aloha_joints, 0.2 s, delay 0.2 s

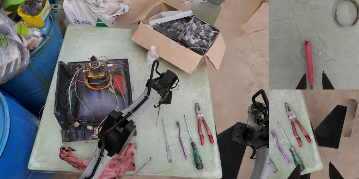R joints -33 75 75 -69 -6 -15, 247 -366 220, 37 -10 -92, -28 -96 -1, 41. L joints -36 148 129 -52 0 -27, 467 -111 24, 28 -21 -94, -19 -97 16, 22. Camera 33 20 931, 47 1 -88, 4 -100 1
[-0.627, 2.575, 2.253, -0.900, 0.008, -0.465, 0.24, -0.578, 1.302, 1.306, -1.204, -0.109, -0.260, 0.45]

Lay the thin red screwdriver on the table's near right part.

[-0.616, 2.570, 2.212, -0.864, 0.009, -0.499, 0.23, -0.578, 1.302, 1.306, -1.204, -0.109, -0.260, 0.45]
